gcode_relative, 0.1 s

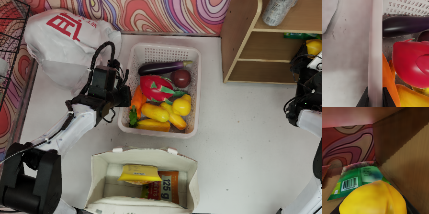R 556 -437 203, 96 -29 6, -28 -95 -10, 60. L 425 175 92, 55 -27 -79, -8 -96 27, 15. Camera 32 44 905, 39 1 -92, 4 -100 1

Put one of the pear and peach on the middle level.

T1 G91 G1 X2.6 Y-0.3 Z-0.9 A-0.2 B-0.2 C0.0 S54.7
T2 G91 G1 X0.0 Y0.0 Z0.0 A0.0 B0.0 C0.0 S9.4
